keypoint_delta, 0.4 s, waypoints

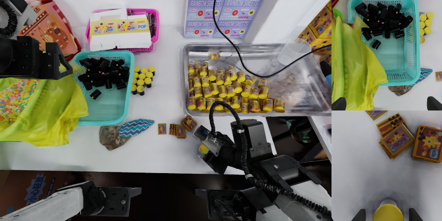R 125 517 104, -46 82 33, 59 1 81, 51. L -273 250 230, 1 88 47, 100 0 -2, 94. Camera 554, -1 90 44, 100 2 0

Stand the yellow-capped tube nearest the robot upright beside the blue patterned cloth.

R461432542507499515496498494 L500500500
